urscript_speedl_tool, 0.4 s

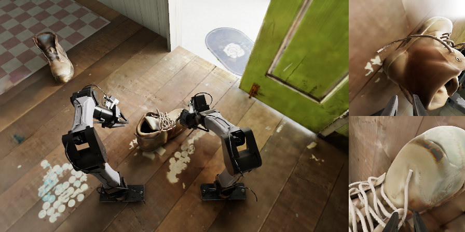R 2 905 497, -61 74 29, 74 66 -13, 22. L -253 835 457, 60 80 9, 78 -61 17, 22. Camera 1008, -2 86 51, 100 3 0

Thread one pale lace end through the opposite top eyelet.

speedl(in_tool([0.000, -0.001, 0.024, 0.00, 0.00, -0.01]), a=5) # right
rq_move(209) # right
speedl(in_tool([0.000, 0.000, 0.000, 0.00, 0.00, 0.00]), a=5) # left
rq_move(194) # left
